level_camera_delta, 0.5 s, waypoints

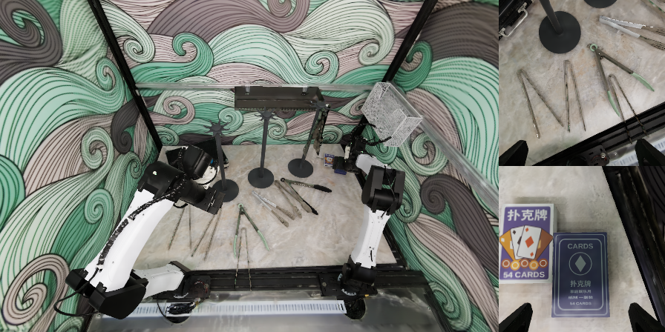R 511 816 700, 14 84 53, 97 0 -25, 85. L -130 567 344, 16 92 37, 92 0 -40, 94. Camera 865, 1 76 65, 100 -1 0

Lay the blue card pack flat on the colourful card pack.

R499524496498500501501 L500500500500500500500
